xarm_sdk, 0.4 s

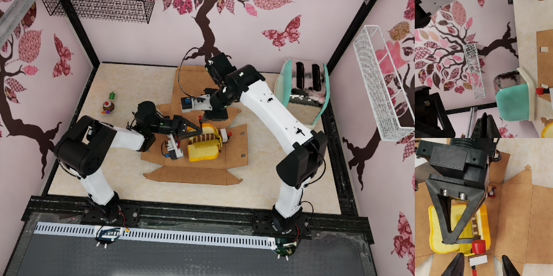R 291 -7 244, 11 47 -88, 95 22 24, 37. L 259 6 189, -9 -100 0, 26 -2 -96, 5. Camera -184 -35 915, 50 1 -87, 6 -100 2
right.set_servo_cartesian([291.1, -7.4, 244.2, 164.8, -24.8, 109.8])
right.set_gripper_position(345)
left.set_servo_cartesian([259.1, 5.8, 189.4, -90.1, 15.2, 174.7])
left.set_gripper_position(48)

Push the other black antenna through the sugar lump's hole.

right.set_servo_cartesian([291.8, -4.0, 239.2, 164.7, -25.1, 110.0])
right.set_gripper_position(347)
left.set_servo_cartesian([259.3, 5.9, 189.3, -90.1, 15.2, 174.7])
left.set_gripper_position(0)
